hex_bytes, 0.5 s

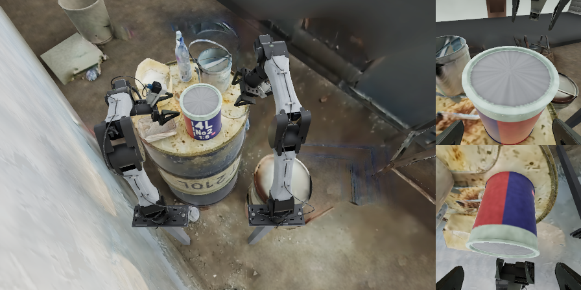R 62 736 600, -56 83 5, 9 12 -99, 92. L -178 771 576, 90 30 32, 34 -2 -94, 92. Camera 1842, -1 89 46, 100 1 0

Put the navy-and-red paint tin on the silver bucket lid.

7A37678CC7BF7219BB0008037F27FE7FE80A813000
